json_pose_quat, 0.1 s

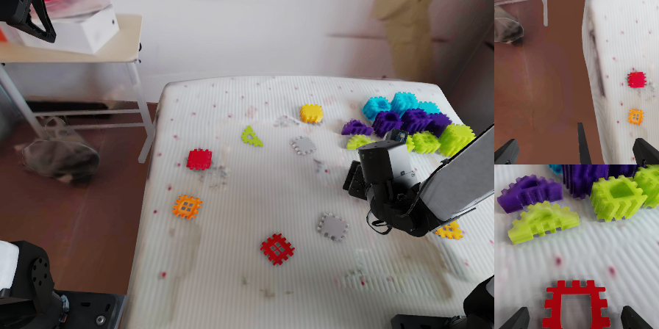R 324 -256 13, 79 -26 -56, -31 -95 -1, 76. L 276 350 321, 47 -2 -88, -3 -100 1, 95. Camera -99 22 501, 67 1 -75, 5 -100 3
{"right": {"position": [0.324, -0.256, 0.013], "rotation": [0.070, 0.870, -0.143, 0.466], "gripper": 0.076}, "left": {"position": [0.276, 0.350, 0.321], "rotation": [0.009, 0.970, -0.013, 0.242], "gripper": 0.095}}

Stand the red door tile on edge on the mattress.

{"right": {"position": [0.322, -0.256, 0.011], "rotation": [0.071, 0.873, -0.142, 0.462], "gripper": 0.075}}
